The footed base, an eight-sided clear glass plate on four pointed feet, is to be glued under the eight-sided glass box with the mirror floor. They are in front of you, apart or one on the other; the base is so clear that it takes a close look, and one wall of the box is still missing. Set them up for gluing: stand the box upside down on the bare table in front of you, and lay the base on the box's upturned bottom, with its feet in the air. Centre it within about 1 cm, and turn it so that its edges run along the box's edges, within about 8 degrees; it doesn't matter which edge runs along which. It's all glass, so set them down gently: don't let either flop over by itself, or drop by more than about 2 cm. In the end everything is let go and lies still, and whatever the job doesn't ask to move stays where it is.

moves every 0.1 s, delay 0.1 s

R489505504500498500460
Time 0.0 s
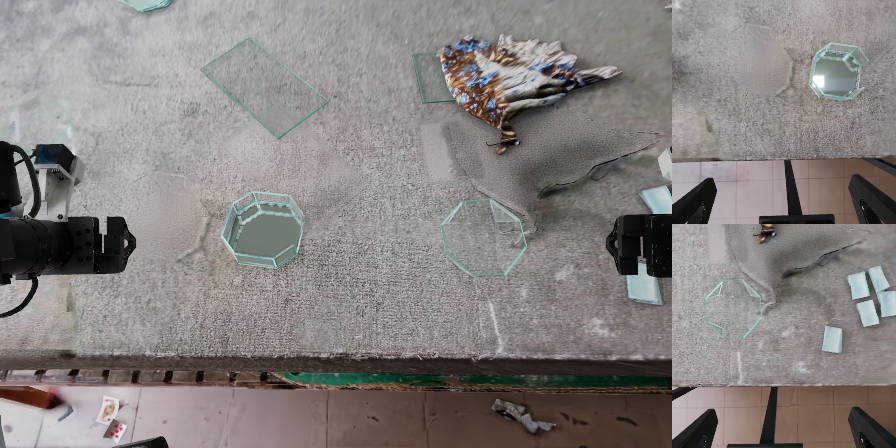C562 R589639318502588547600499498095 L413640322502589545600499499095

R479510507500497500460
R468515511501495501468
R466516513502496501488
R467514514503498500494
R467512515504498500500
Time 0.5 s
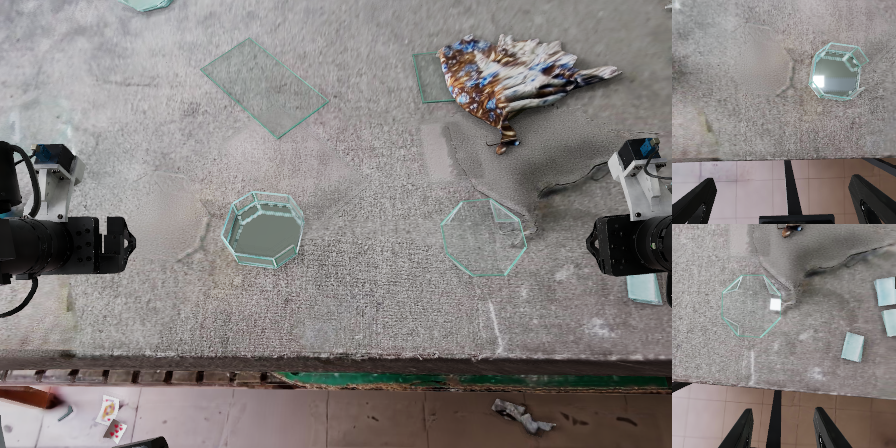C562 R577645321496589545600500508045 L413640322502589545600499499095

R467512516505499500500
R467514517504499501500
R466515518504499501500
R466516520503498501500
R465518520503498500500
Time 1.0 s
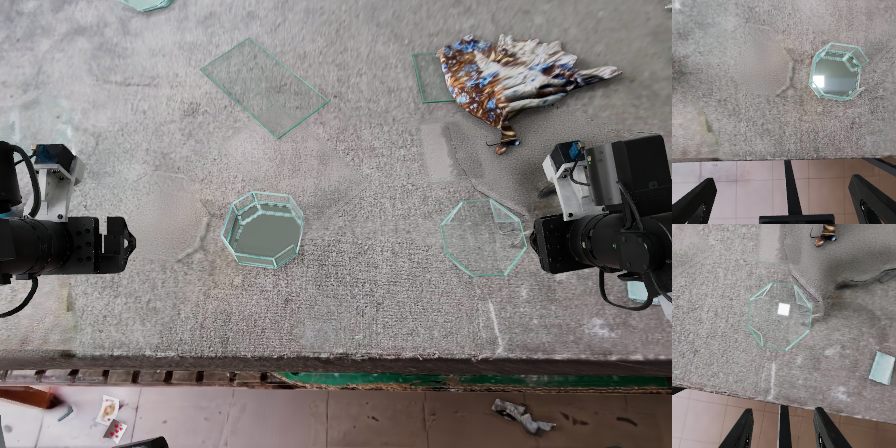C562 R562651326492588547599501516045 L413640322502589545600499499095

R465518520503498500500
R464518519503498500500
R464517519503498501500
R464517519503498501500
R463517519503497501500
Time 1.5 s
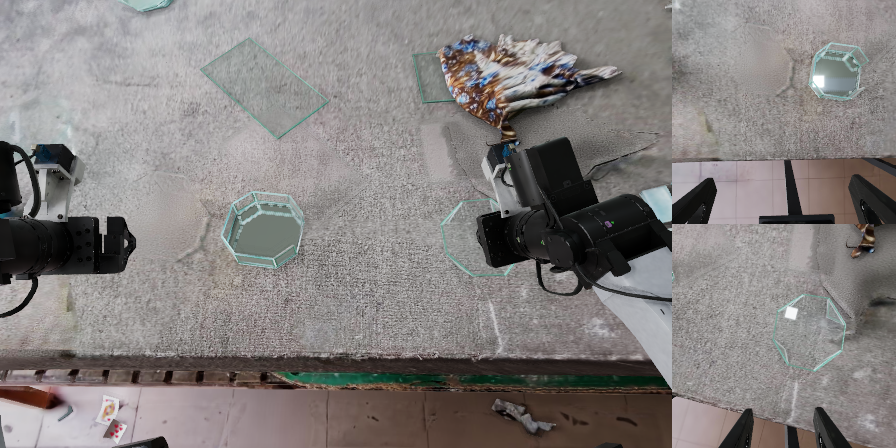C562 R547659332488588546597501524045 L413640322502589545600499499095

R463518519503497501500
R463518519503497500500
R462517519504497501500
R462516519504496501500
R461513520504496501500
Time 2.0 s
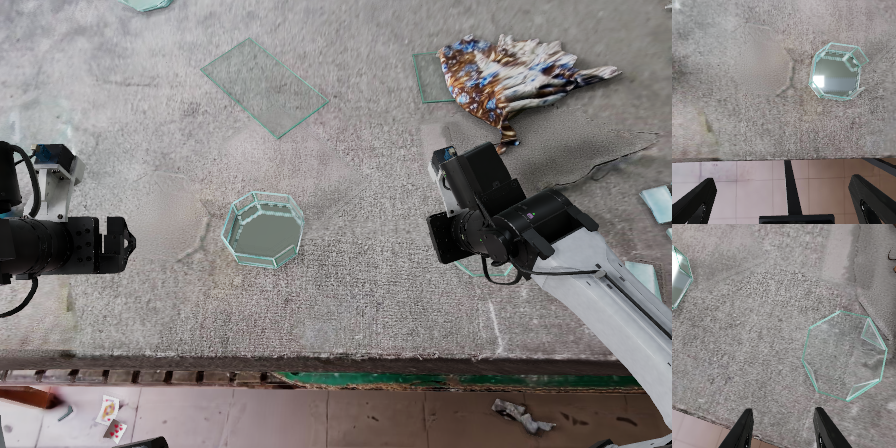C562 R531668338484588545595501531045 L413640322502589545600499499095

R461512521505496501500
R459509522505496502500
R459509522505496502500
R459509522505496502500
R459510521505496502500
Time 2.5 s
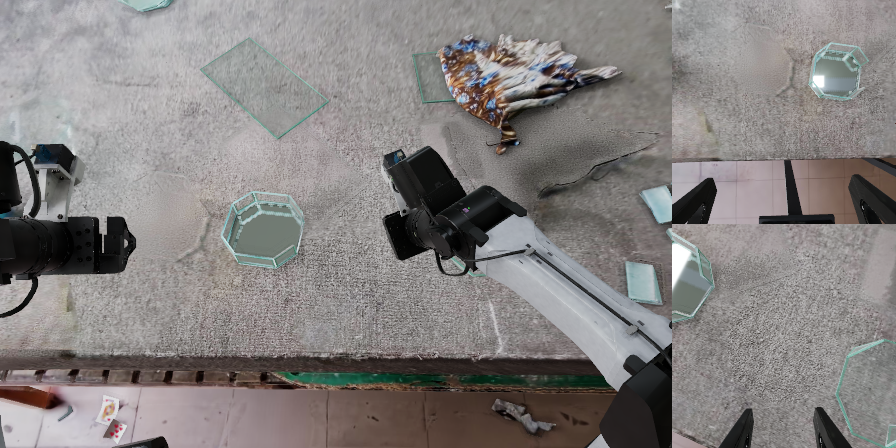C562 R516676344480587545592501539045 L413640322502589545600499499095

R459511520504496502500
R458511520504495502500
R458511520504495502500
R458512519504495502500
R458513518504494502500
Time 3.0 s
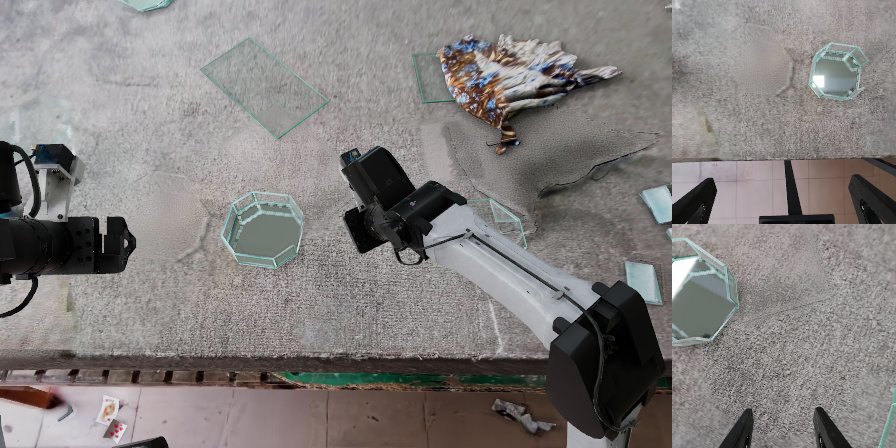C562 R500683351476586545589501545045 L413640322502589545600499499095

R458514518504494501500
R458514517503493501500
R458514516503493501500
R462513514502493501500
R474509509502495501500
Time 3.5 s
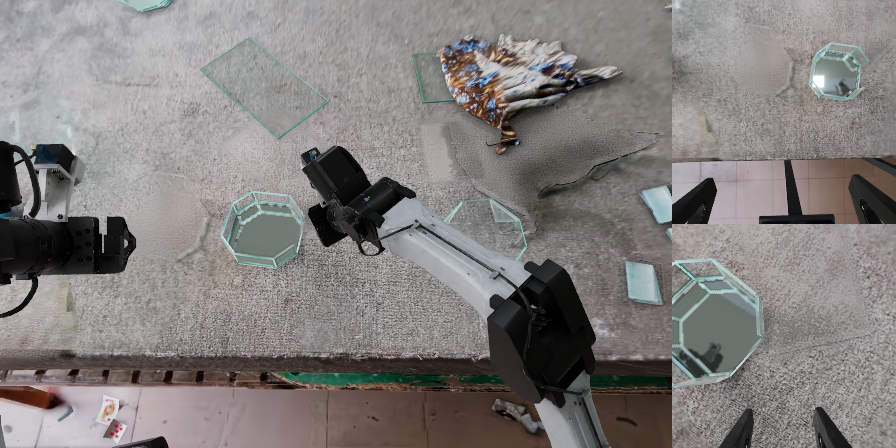C562 R485690358471584546586501552045 L413640322502589545600499499095

R480509507501496500500
R483509506501496500500
R481509507501496500500
R484512504500496499500
R486511502500497499500
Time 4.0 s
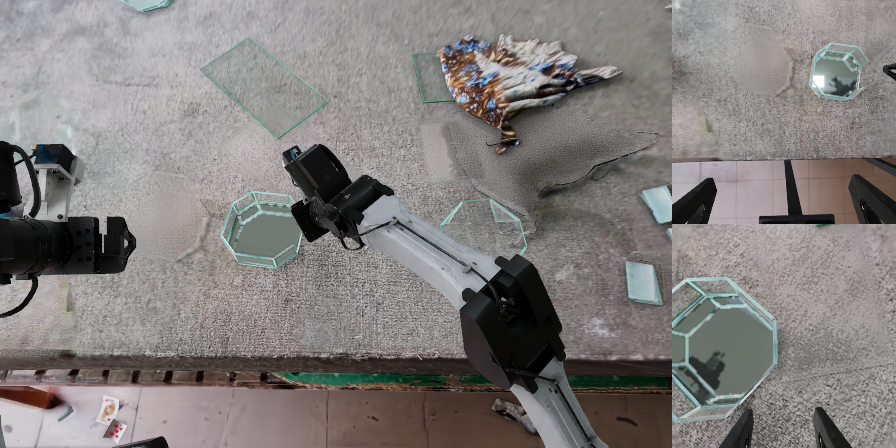C562 R477693362468583546584501555045 L413640322502589545600499499095

R491508501
R493508501
R494509501
R494510502
R493512502
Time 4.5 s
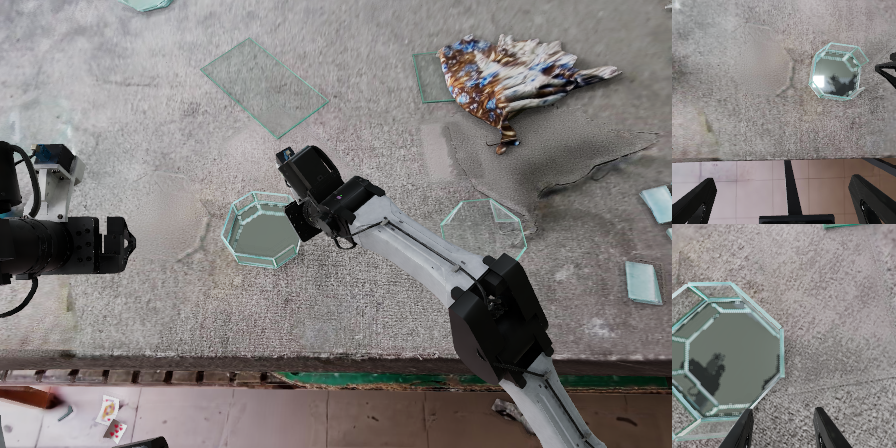C562 R475695364468583546583501556045 L413640322502589545600499499095

R494510502
R495507500
R496505499
R496503499
R497503499
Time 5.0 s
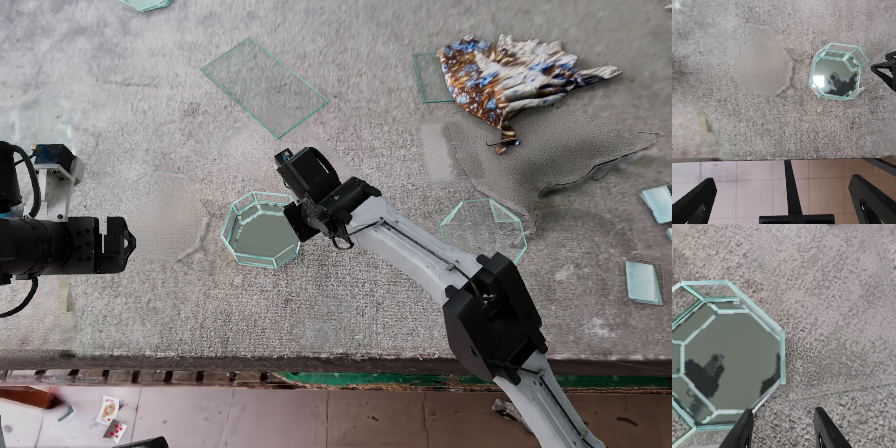C562 R474697365468583546583501556045 L413640322502589545600499499095

R498504498
R499504498
R500503499
hold
hold
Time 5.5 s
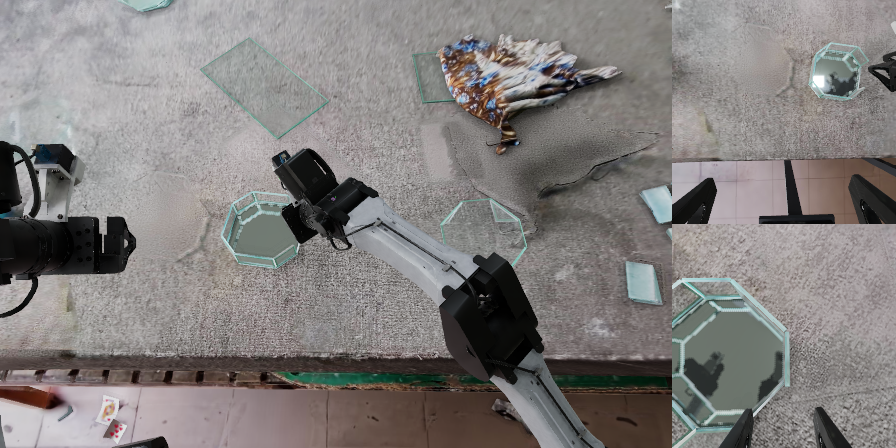C562 R473698364468583545582500557045 L413640322502589545600499499095

hold
R496508508
R492515514
R491519516
R495522513
R498518509
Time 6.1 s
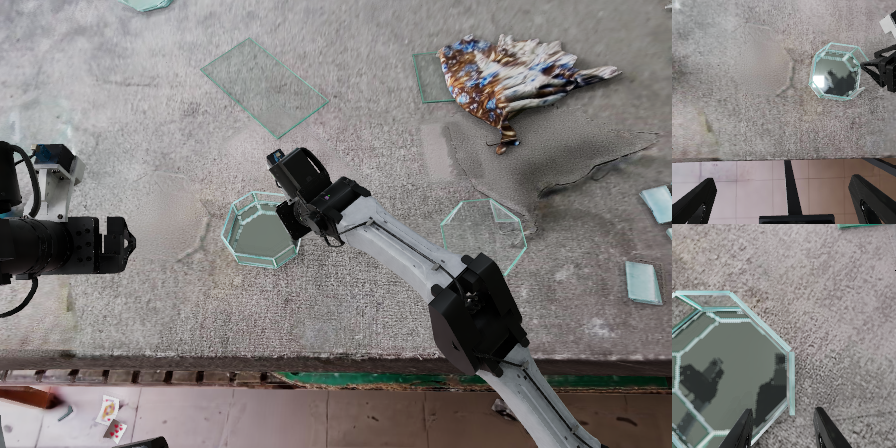C562 R470702368467583546582500557045 L413640322502589545600499499095

R498512508
R499508508
R499507508
R501506506
R502508506
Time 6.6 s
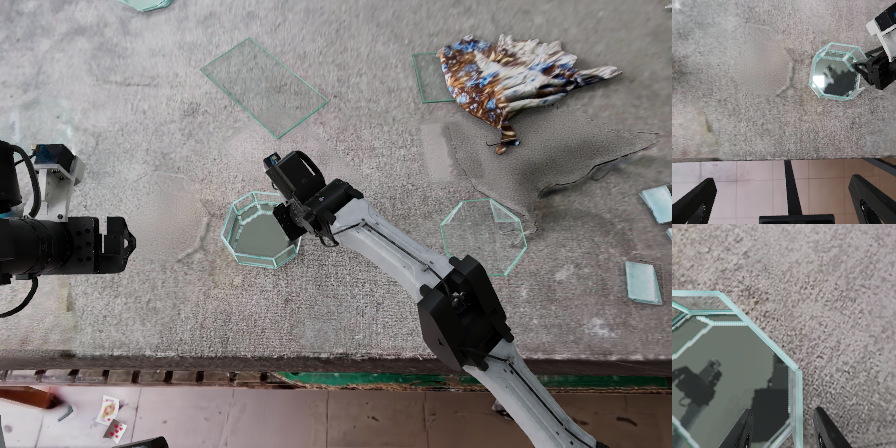C562 R467707370467583546582500558045 L413640322502589545600499499095

R502508506
R501508507
R502508506
R503505505
R504502504
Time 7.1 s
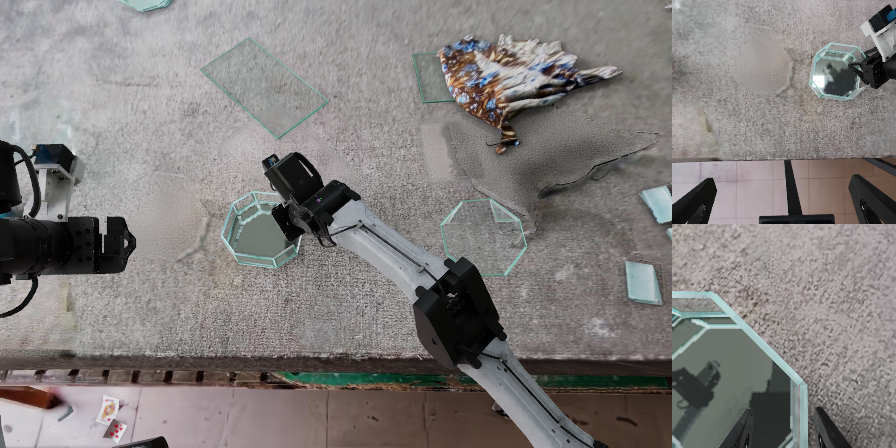C562 R466710371467583545582500558045 L413640322502589545600499499095

R505501503
R505500504
R505500504
R505500504
R504500503
R502500501
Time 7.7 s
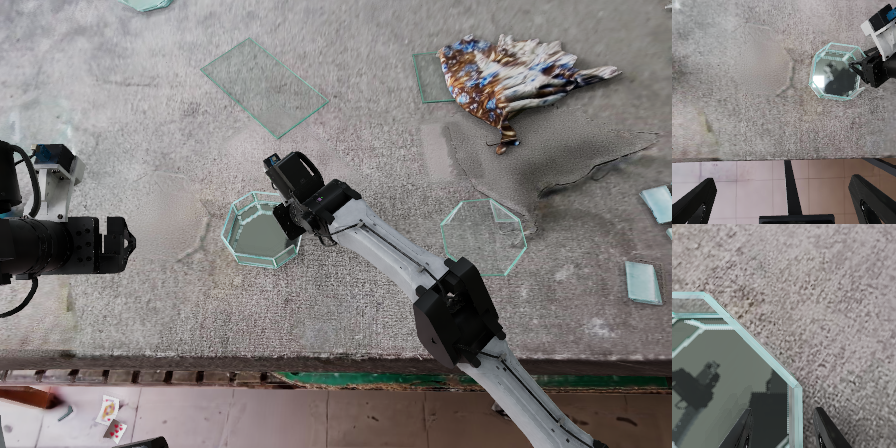C562 R467710372468583545582500557045 L413640322502589545600499499095

hold
hold
hold
R500500499500500500460
R500500499500500500460
R499500499500500500477
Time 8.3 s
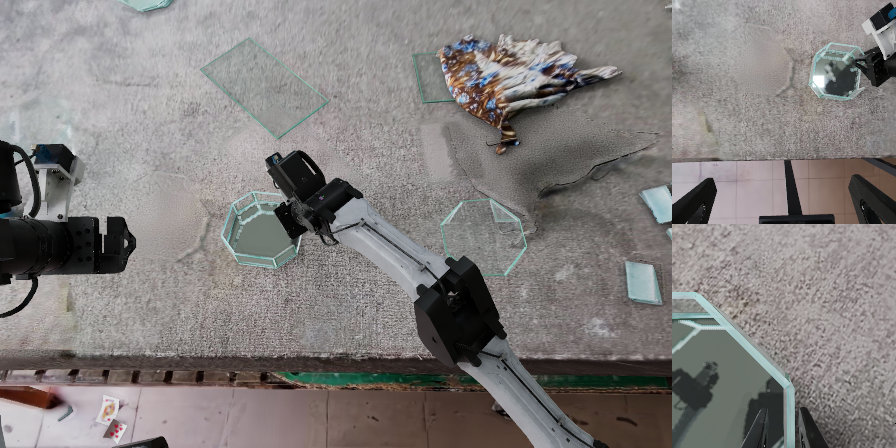C562 R468710372468583545582501557014 L413640322502589545600499499095

R499499499
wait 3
R501498500
R501487500
R502476500501501500496
R509464497501506500496
R513454496502510501496
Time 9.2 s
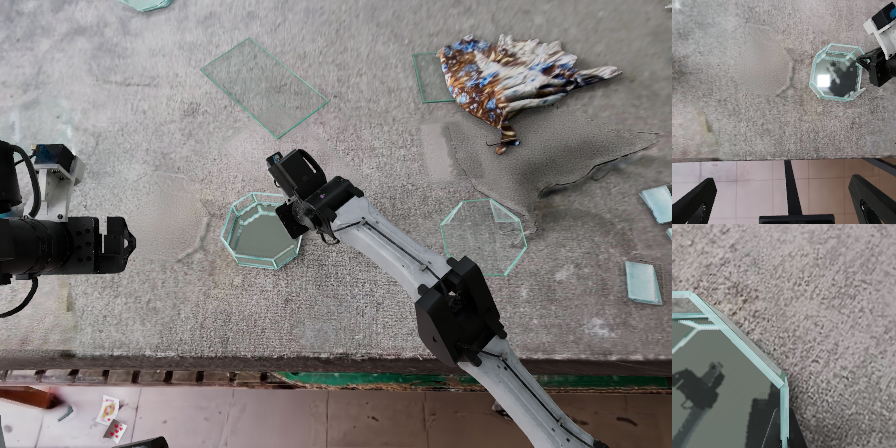C562 R469710371469584544582501557004 L413640322502589545600499499095

R523450494502514502496
R531446493503517504496
R526447496505516507496
R524446502508517510496
R522447507510517512496
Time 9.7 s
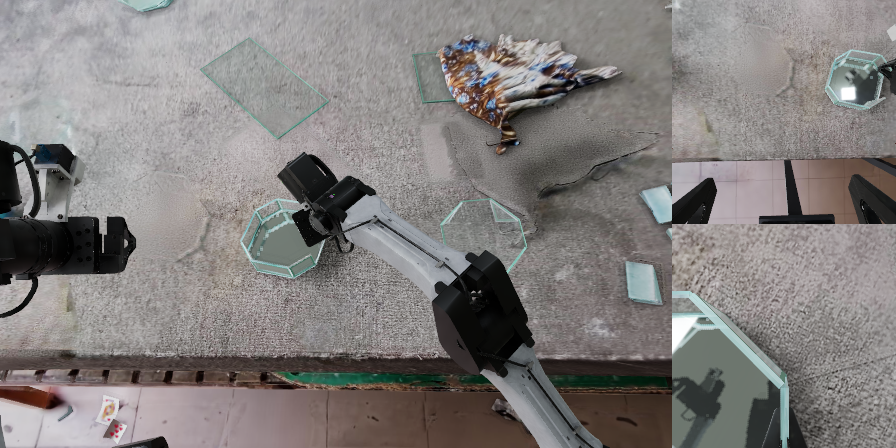C562 R482705363483589542589495546004 L413640322502589545600499499095

R519451510510515512496
R522450511510517512496
R524449512511518512496
R525452508510518511496
R528455507510518511496
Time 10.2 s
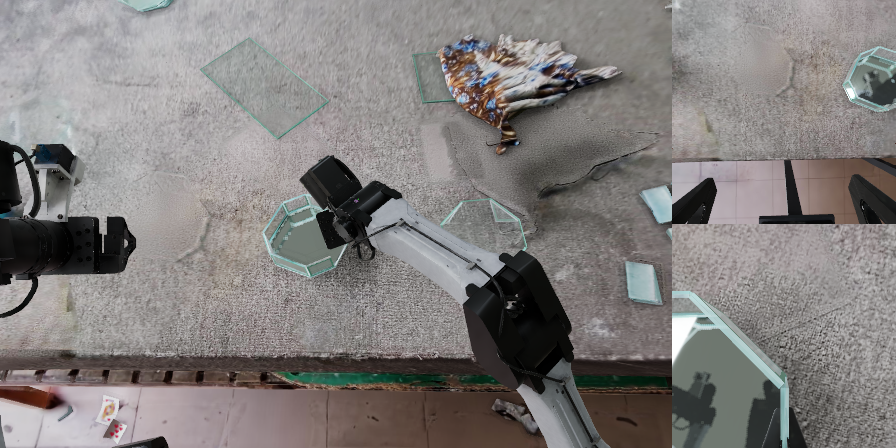C562 R495700359492589545595494530004 L413640322502589545600499499095

R531458507511519511496
R532463506510520511496
R533465506511521510496
R533466507511521510496
R532467506511521510496
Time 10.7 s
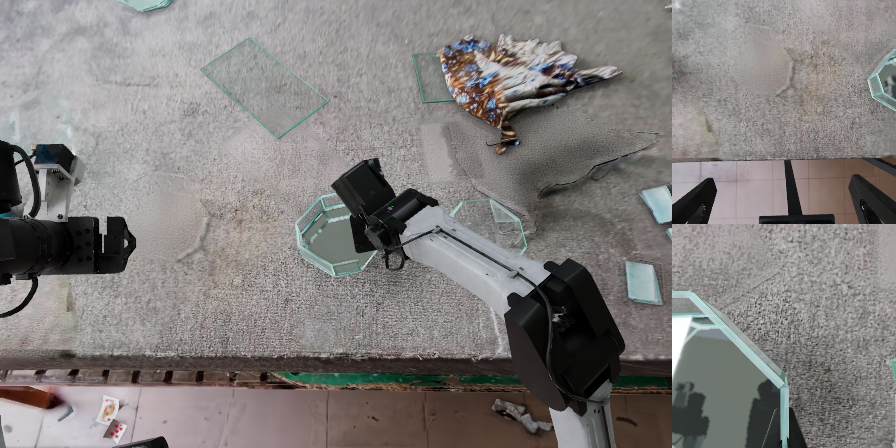C562 R511697355501588547599493511004 L413640322502589545600499499095

R534468506511521509496
R535469506512522509496
R534471506511521508496
R535473505511522508496
R536474505511522508496
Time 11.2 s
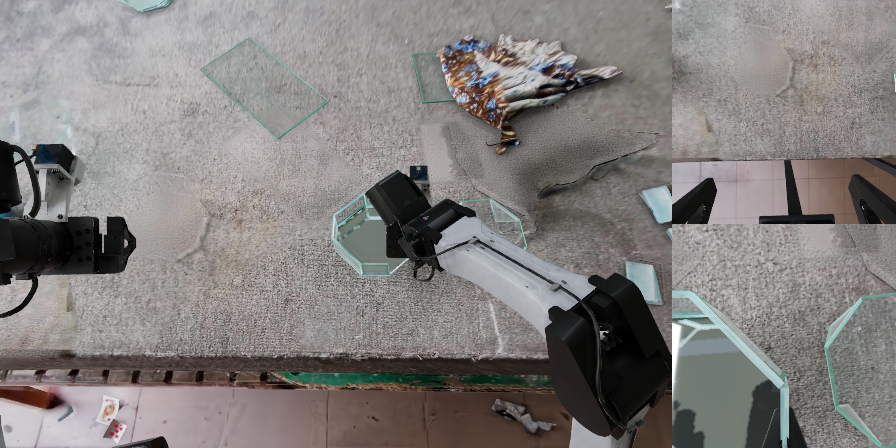C562 R527696350511587547599493489004 L413640322502589545600499499095

R535476504511521507496
R536477504511522506496
R537478503511523506496
R534479503511521505496
R537481502510522504496
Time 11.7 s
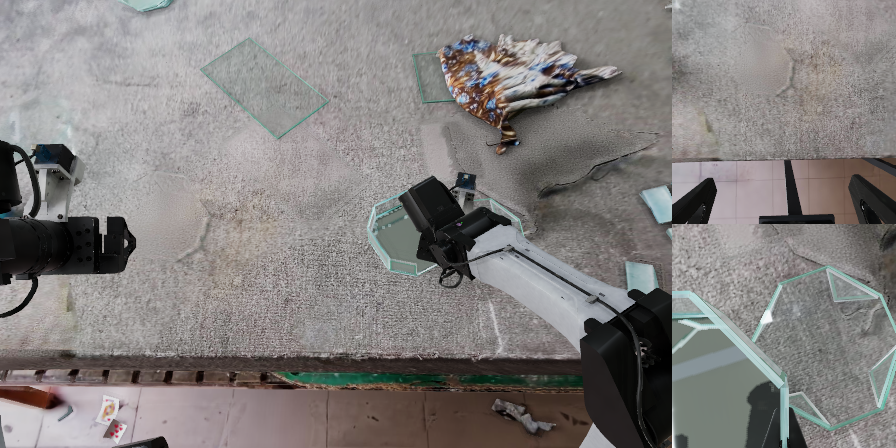C562 R543696345521587545594494467004 L413640322502589545600499499095

R539482502510523504496
R537484502510521503496
R536485501509520503496
R530485502509518502496
R526485504509517502496
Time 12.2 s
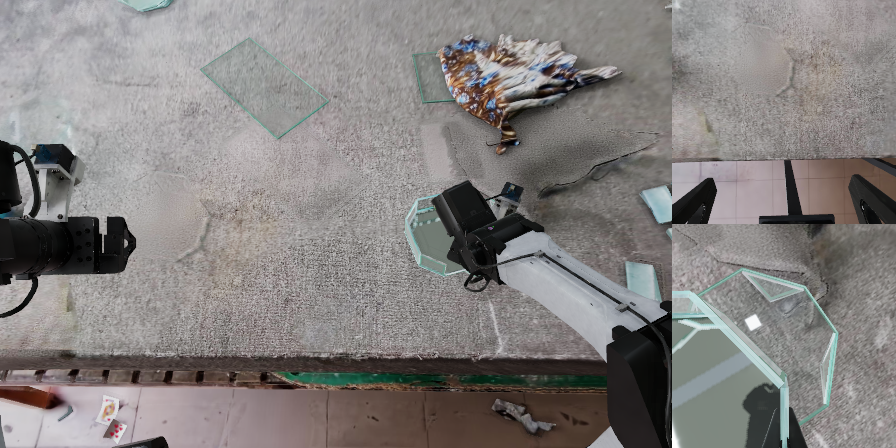C562 R557697341531586540585494447004 L413640322502589545600499499095

R523485505509515502496
R518485506509512502496
R516485506509511501496
R513484507510510501496
R512484508510509501496
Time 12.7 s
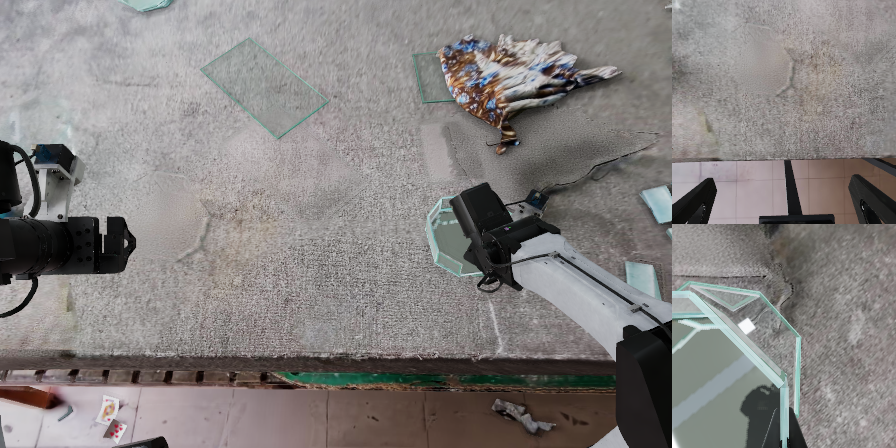C562 R564698339535586536578495437004 L413640322502589545600499499095

R512484508509509501496
R512484509509509501496
R512484509509509501496
R511485508509508500496
R508484509509506500496
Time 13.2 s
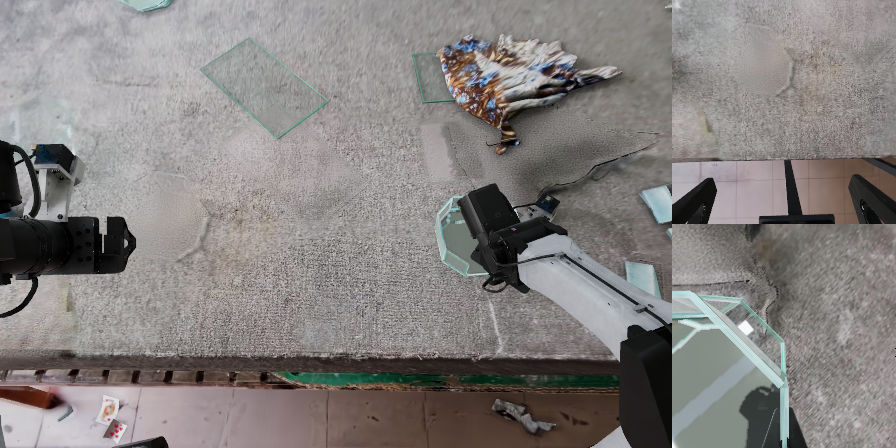C562 R567698338537586535574495433004 L413640322502589545600499499095

R506484509509505500496
R505484510508505500496
R505484510508505500496
R505483510508505500496
R503484509508504500496
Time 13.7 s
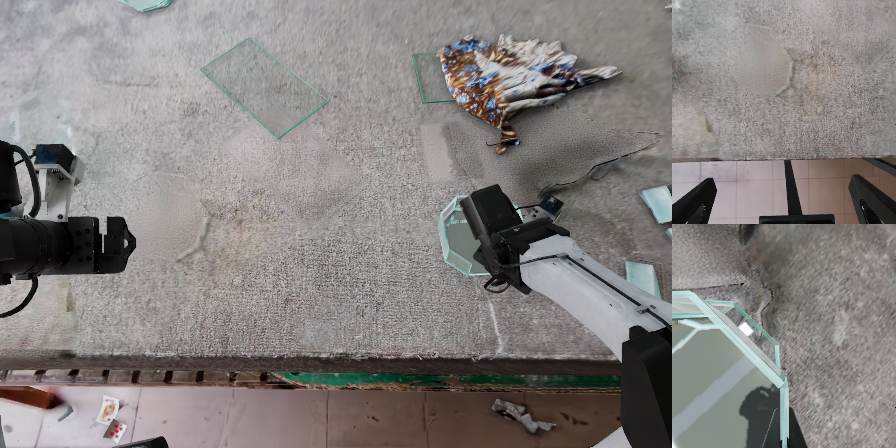C562 R568698338538586535572496431004 L413640322502589545600499499095

R501486509507503501496
R499490508505501501496
R498495507503500501496
R498497505
R498498504
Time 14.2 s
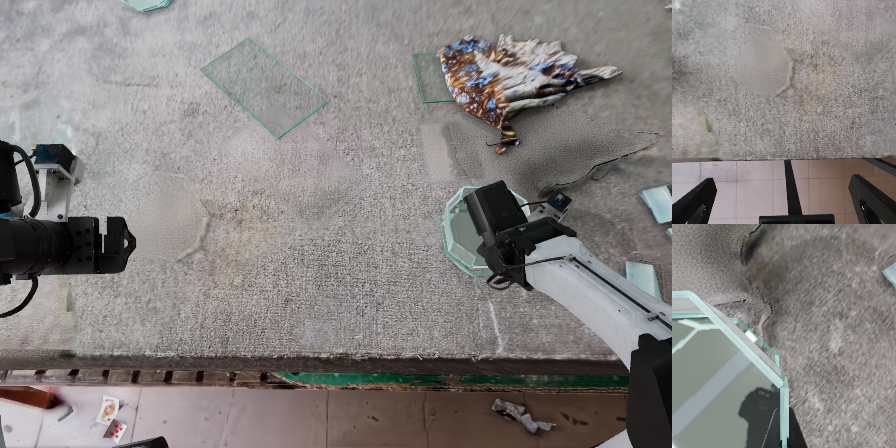C562 R569695339540583538570499429004 L413640322502589545600499499095

R499499502
hold
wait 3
R501506500
R501510500499500501496
R502514500
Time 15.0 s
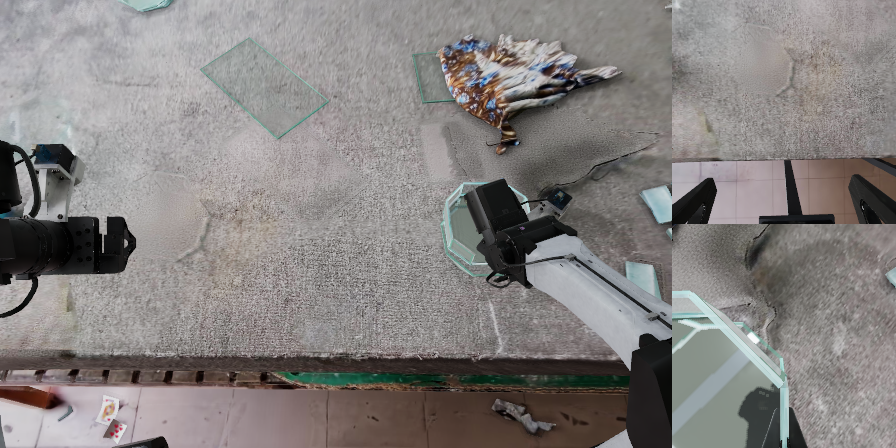C562 R569694341539583540570501429004 L413640322502589545600499499095

R502517498
R501519495497499501496
R501522493496499500496
R500523493495499500496
R499524494495499500496
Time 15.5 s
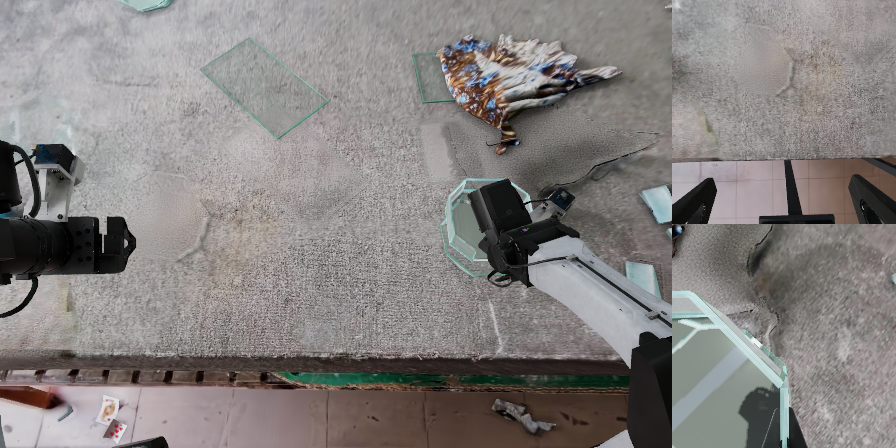C562 R570695342539582542569504428004 L413640322502589545600499499095

R499523494495499500496
R500523492495499500496
R500520492494499500496
R500518492494499500496
R500517492495499500496
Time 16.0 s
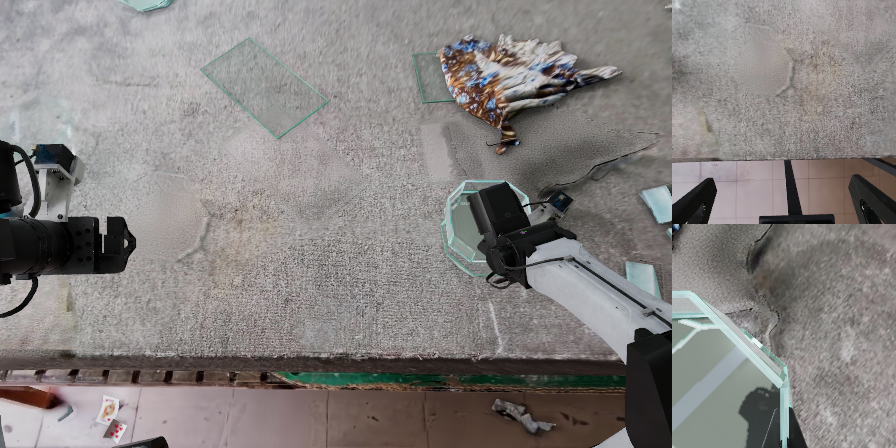C562 R570697342539582542569504428004 L413640322502589545600499499095

R499517492495499500496
R499516492495499500496
R499511495496499500496
R499505497
hold
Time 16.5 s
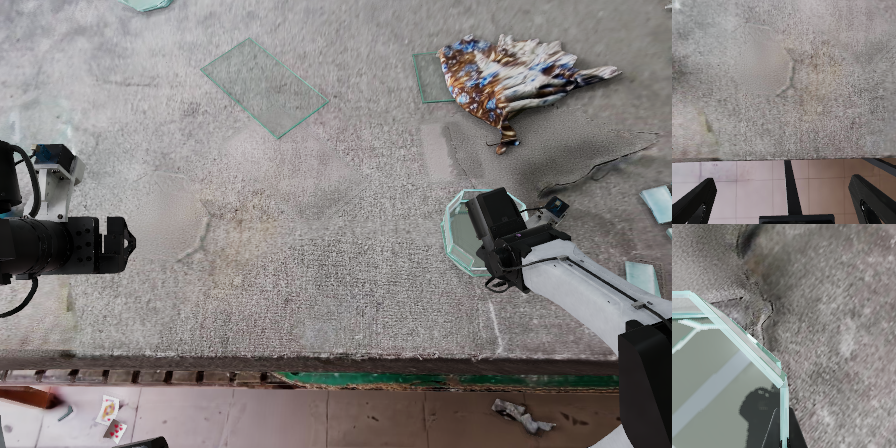C562 R570701341539584539570501428004 L413640322502589545600499499095

hold
hold
hold
R500499499499500500540 L508503501501502502471
R500499498499500500540 L517506501503504504471
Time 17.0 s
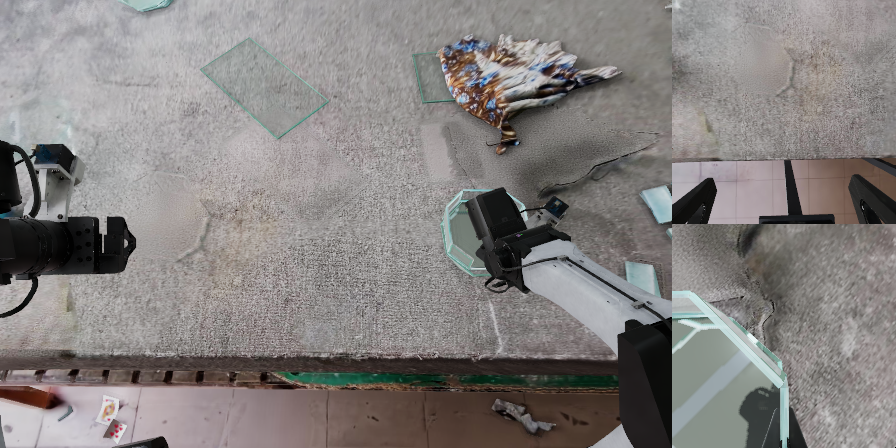C562 R570701341538584539570502428010 L413641322502589545600499499088

R500499498499500500540 L529510502505506507485
R500498497499500500518 L534508504509507510500
R500498497499500500511 L523502505510503509500
R495487491 L521502508511502509500
R491475485499499500500 L523504510511502510500
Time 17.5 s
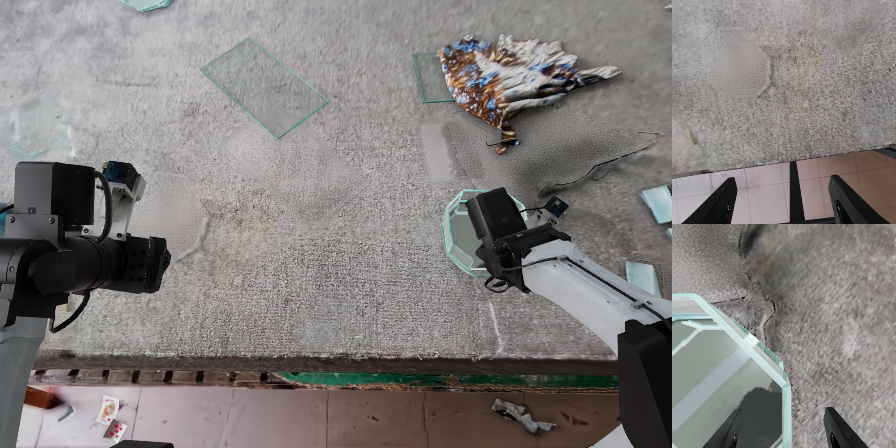C562 R570701341538584540570502428059 L426647321501588547599506485066

R492474486 L520503509509502508500
R497467486499496500500 L523503509510502508500
R504466484497493499500 L523502510512502509500
R506471483496493498500 L522503508511502509500
R509468484496489499500 L525502509512503509500
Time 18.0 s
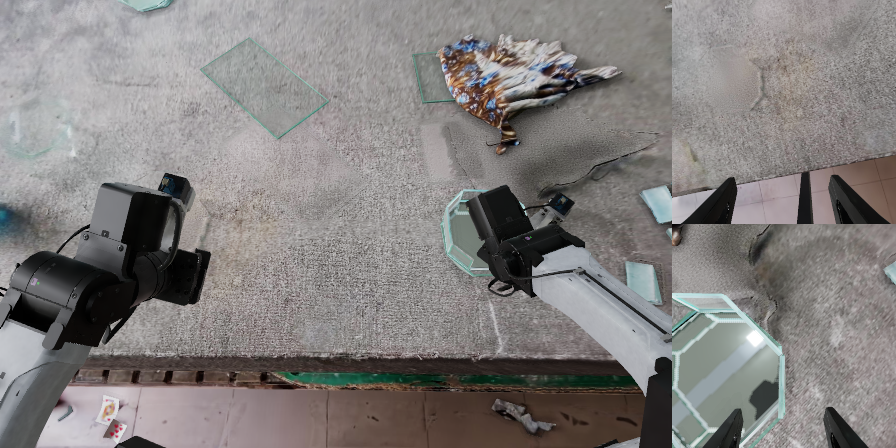C562 R568690337536583542572504431059 L439652321497585553595518475066

R513467484495485499500 L526502511513502509500
R515470484494485499500 L525503510512502509500
R514468485494483498500 L529505510512503509500
R511469485493482498500 L530506512512503510500
R511471485493481498500 L533507511512504510500
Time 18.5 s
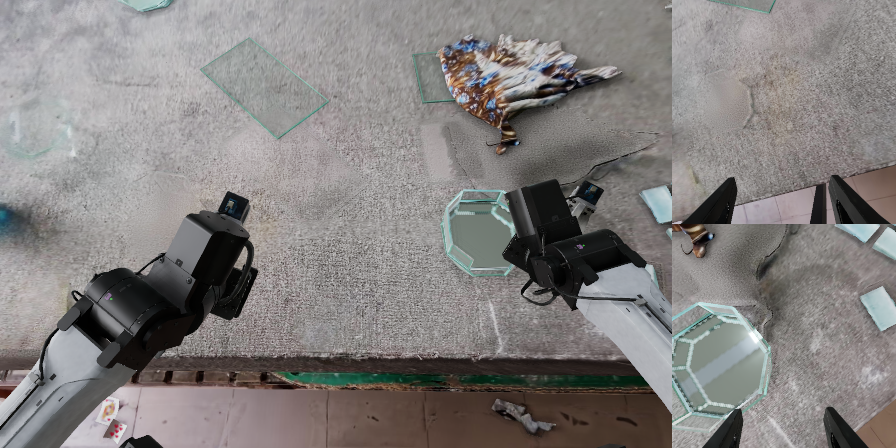C562 R573677332530583546581503442059 L451657321494579561589532468066

R512470484494481499500 L534508512512504510500
R511470483494481499500 L534507512513504510500
R510469483494480499500 L535507511513504510500
R509469484494480500500 L536507511513505510500
R509470484494480500500 L537507511513505510500
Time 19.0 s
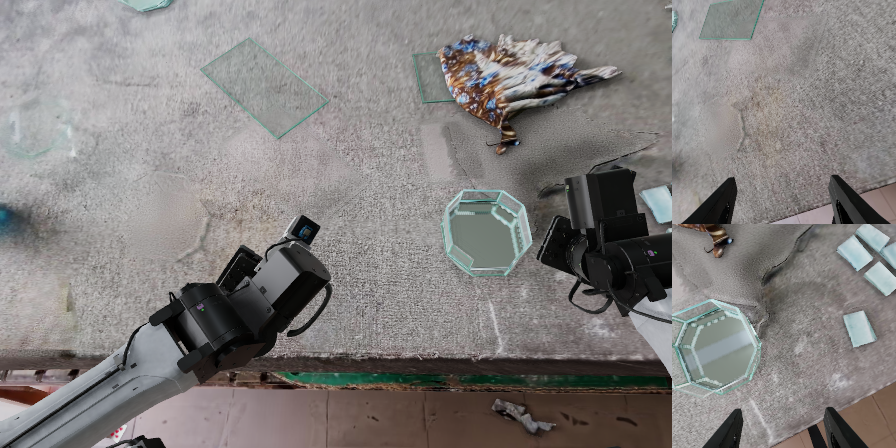C562 R579664328522584549590501457059 L468664322492572569579547460066

R508472483494480500500 L537507511513506510500
R506472483494480500500 L538507510513507511500
R506473482494480500500 L539507510513507511500
R505472483494480500500 L539506510513507511500
R504475483494481501500 L540505510513508511500
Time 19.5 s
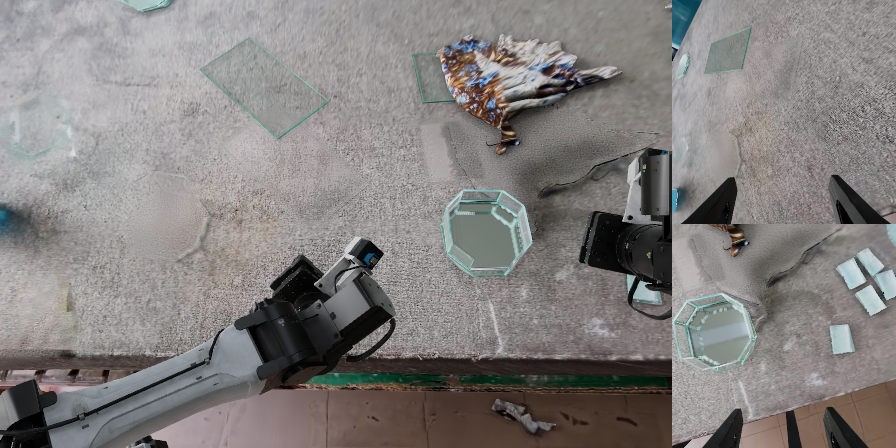C562 R585651324514585550597499474059 L484671323493563577566561457066

R503477484494481501500 L542502510514508510500
R502482485493482501500 L544499511514508509500
R500488487493484502500 L546498511514509509500
R497492489494486502500 L546498511514509509500
R496494491495488502500 L545499510514509509500
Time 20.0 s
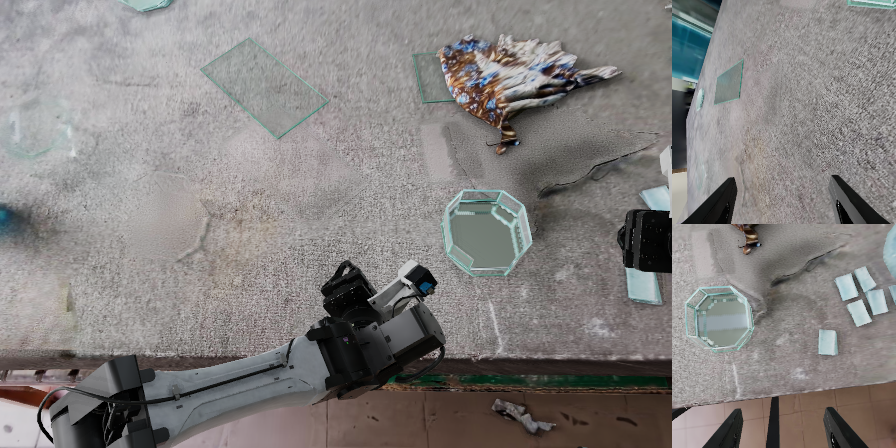C562 R590640320508586550599497489059 L500679324495554584550574456066

R495497494496491503500 L547499509513509509500
R495500496497493503500 L547499509513509509500
R495502498497495503500 L546499508513508509500
R495502499498496503500 L545500508513508509500
R496501500498497503500 L546500508513508509500
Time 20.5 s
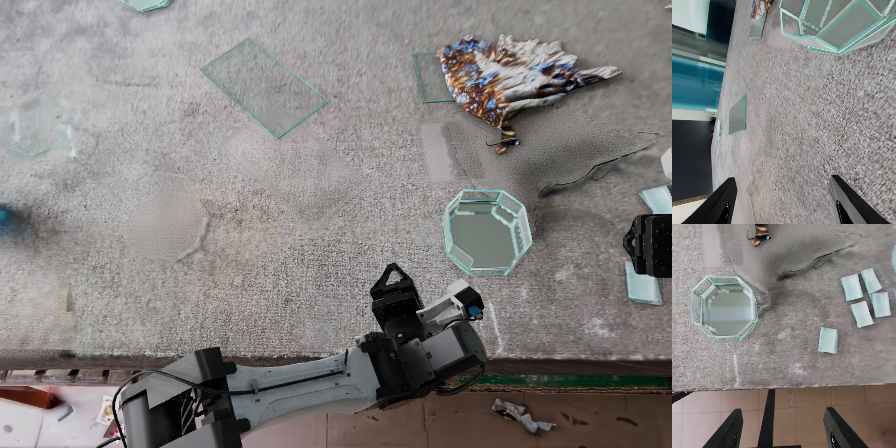C562 R590639318504588548600497497059 L517685325501544590533585458066

R496501500499498502500 L542499507511508508500
R496501500 L543499506511508508500
R497501500 L545500506512508509500
R498500500 L540499505511507507500
L540501504510507508500
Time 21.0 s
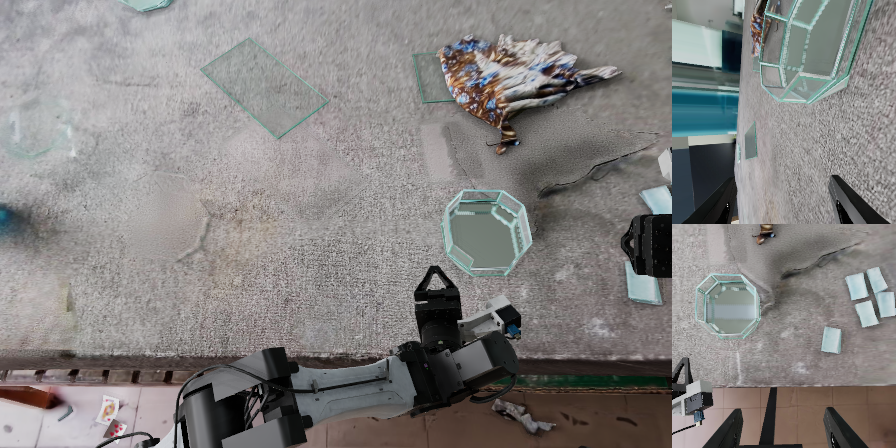C562 R589639318502588547600499498059 L533691326508535593516592464066

L539500504510507508500
L537498505510506506500
L533499503509506506500
L528499502508505505500
L526497502507504504500
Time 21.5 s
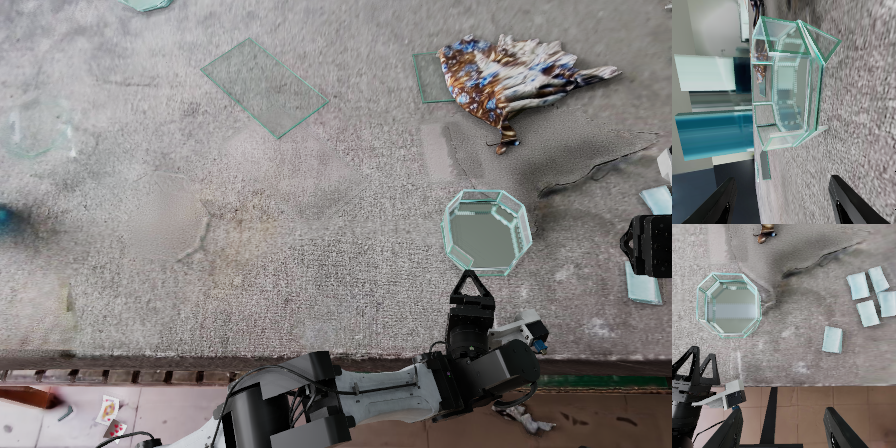C562 R589639318502588547600499498059 L546695326515528595502596471066

L522496502506503502500
L519496501505503501500
L514496501504502500500
L513497500504502500500
L514498500503502500500
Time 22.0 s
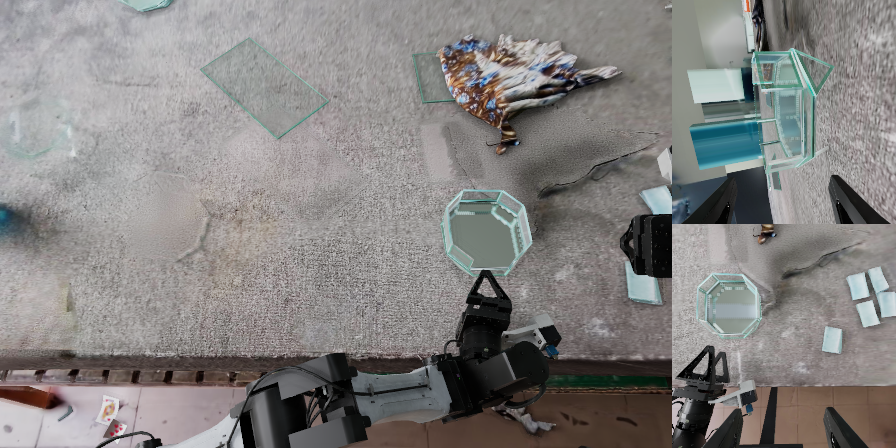C562 R589639318502588547600499498059 L551696327518524595496597476066

L515499500503502500500
L516499499503502500500
L514499499503502499500
L512499498502502499500
L509498499
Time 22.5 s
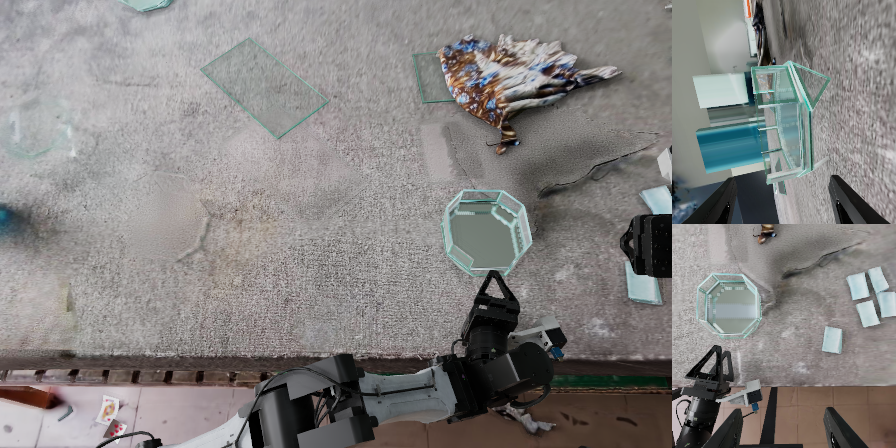C562 R589639318502588547600499498059 L554697327519523595492597478066

L508496499502501497500
L508496499501500497500
L507497499501500497500
L507498499501500497500
L504500498
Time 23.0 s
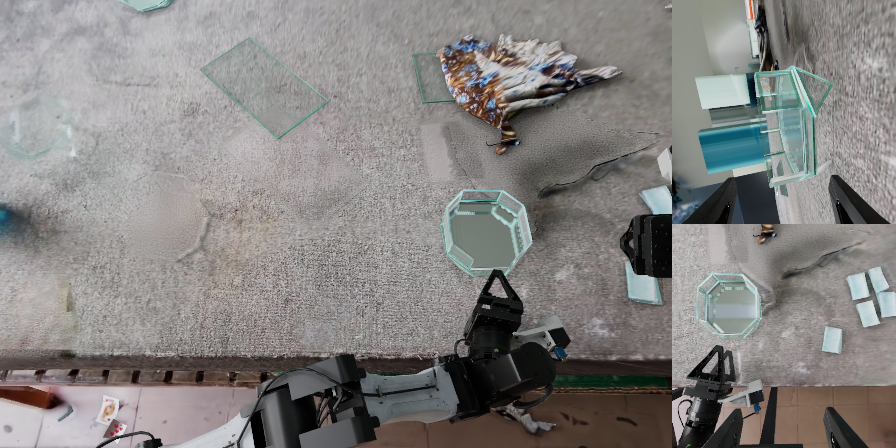C562 R589639318502588547600499498059 L556696327520522596493598479066

L502501499
hold
L500497501
L500497501
L500498501
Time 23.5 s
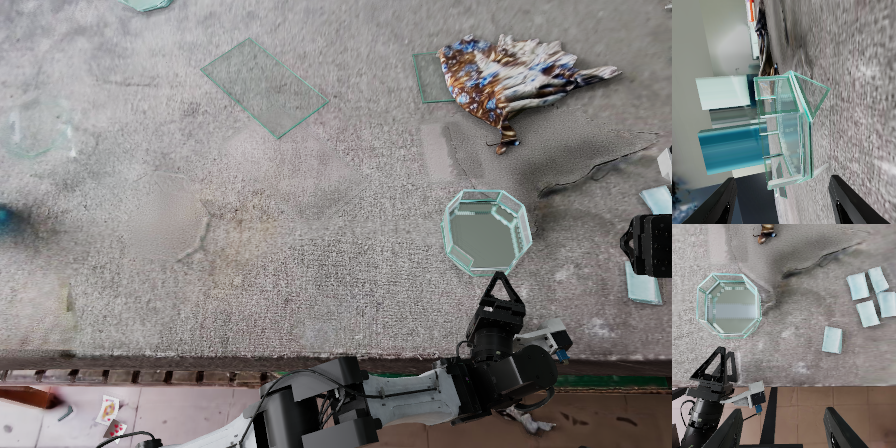C562 R589639318502588547600499498059 L557697327520521596494598479066

hold
hold
hold
hold
L501505508
L503510516501501500500
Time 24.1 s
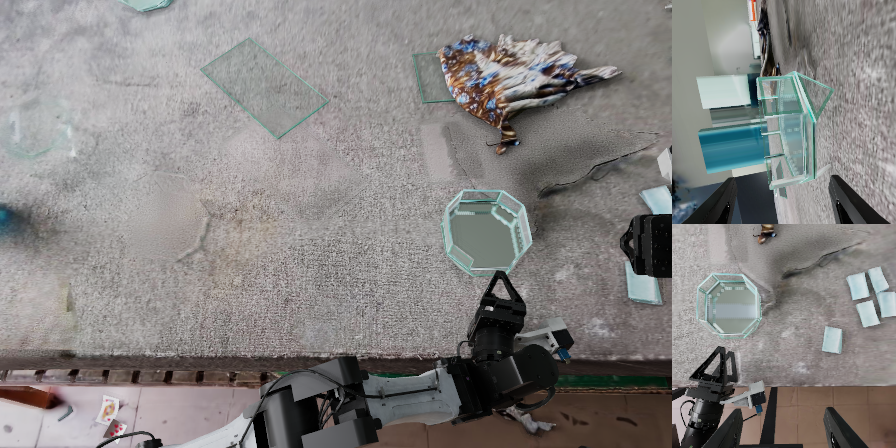C562 R589639318502588547600499498059 L557696327520521596495598480066

L504512524
L504512528
L504507531
L505502528
L506501521
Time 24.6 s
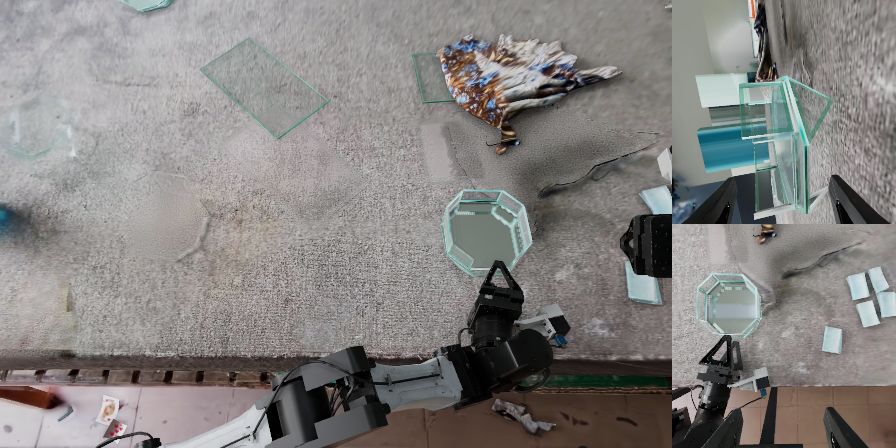C562 R589639318502588547600499498059 L559701335519520596496598481066

L506502512499503501500
L505504510499503502500
L504504510499503502500
L503504512499503503500
L501505514499502503500
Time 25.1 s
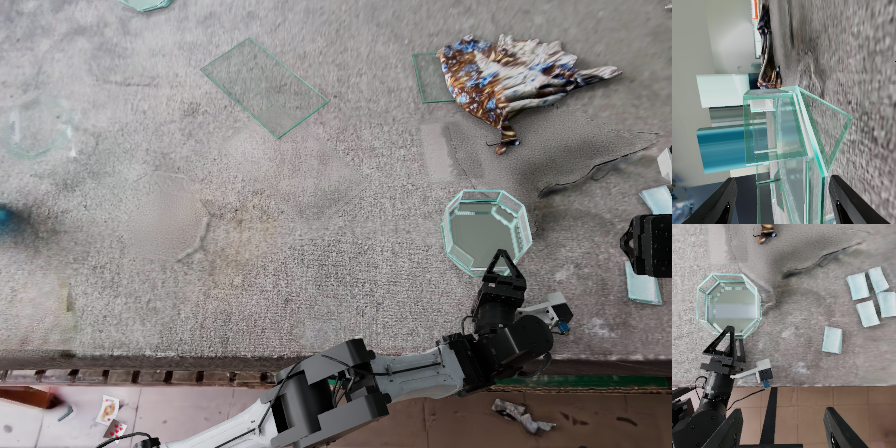C562 R589639318502588547600499498059 L561700339520519596498598481066

L502505514499502503500
L502506513499503503500
L502506509498503503500
L501505506498503504500
L501504504498502504500
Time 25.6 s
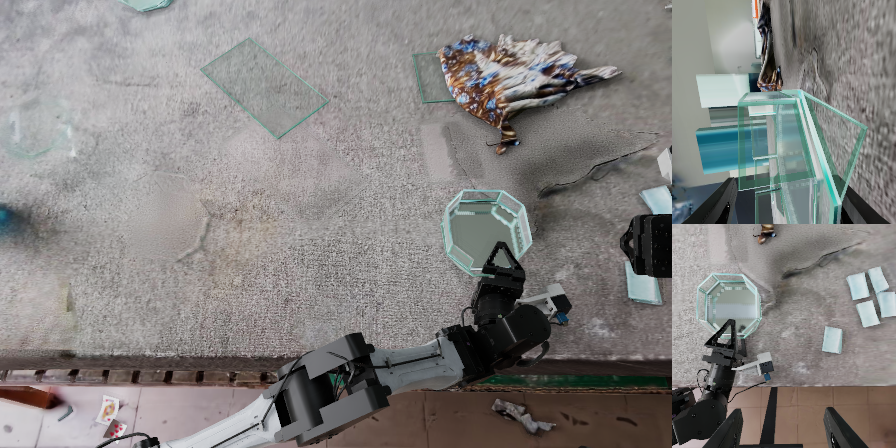C562 R589639318502588547600499498059 L561701342520519596498598481066

L501504503499502503500
L500505503499502503500
L500506503499502503500
L499505503499502503500
L499504502499501503500
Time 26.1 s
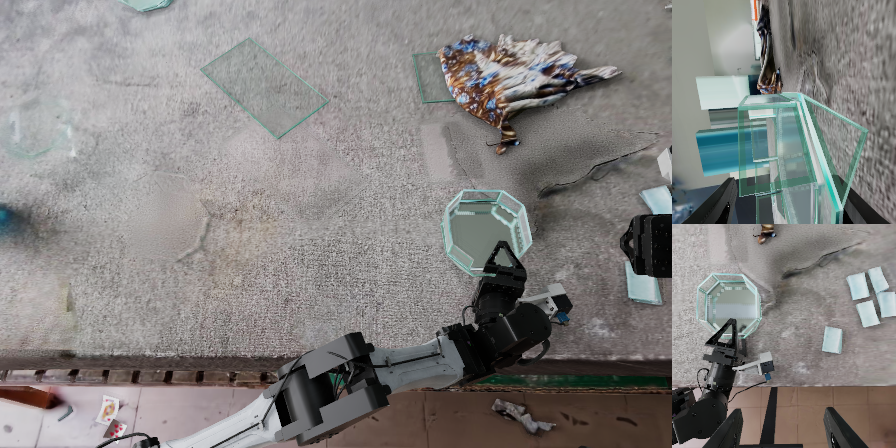C562 R589639318502588547600499498059 L562701343521519596497598481066

L499503501
L500503500
L500502499
hold
hold
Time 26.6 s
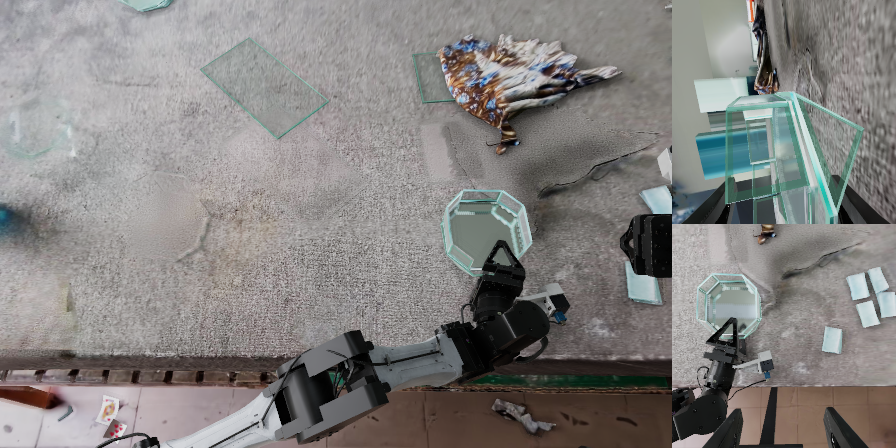C562 R589639318502588547600499498059 L561702343521520596494598480066

hold
L500499499500500499460
L500499499500500499460
L500498499501500499460
L500496500501500498473
